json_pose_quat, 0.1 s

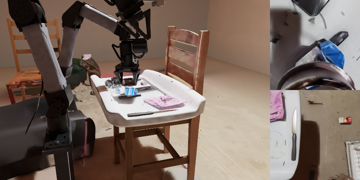R 272 -269 323, 48 0 -88, 0 -100 0, 92. L 324 91 83, 8 7 -99, 78 -62 2, 73. Camera 56 -914 345, 27 92 -28, 96 -29 -1
{"right": {"position": [0.272, -0.269, 0.323], "rotation": [0.002, -0.968, 0.001, -0.249], "gripper": 0.092}, "left": {"position": [0.324, 0.091, 0.083], "rotation": [0.014, -0.899, -0.435, -0.050], "gripper": 0.073}}

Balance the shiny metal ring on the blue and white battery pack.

{"right": {"position": [0.272, -0.268, 0.323]}, "left": {"position": [0.327, 0.092, 0.072], "rotation": [0.018, -0.900, -0.432, -0.047], "gripper": 0.068}}
